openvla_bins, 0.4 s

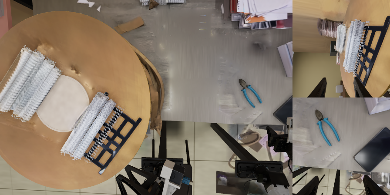R 530 123 753, 4 -58 81, 99 -10 -12, 75. L -49 184 450, -72 -68 16, 31 -11 94, 46. Camera 917, -10 11 -99

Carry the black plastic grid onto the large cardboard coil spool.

128 128 128 128 128 128 205 129 127 129 127 127 129 123
